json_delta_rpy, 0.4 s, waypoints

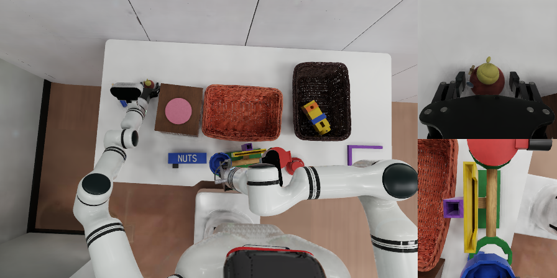R 224 75 199, -1 18 -98, -98 -19 -2, 4. L 549 373 38, 71 1 -71, 2 -100 0, 59. Camera 275 115 955, 8 1 -100, 5 -100 -1

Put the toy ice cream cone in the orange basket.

{"right": {"position": {"x": -6.7, "y": -2.0, "z": -12.5}, "rotation": {"roll": -0.2, "pitch": 1.4, "yaw": -0.9}, "grip": 0.00}, "left": {"position": {"x": -0.6, "y": -0.2, "z": -0.5}, "rotation": {"roll": -0.1, "pitch": 0.0, "yaw": 0.1}, "grip": 1.00}}
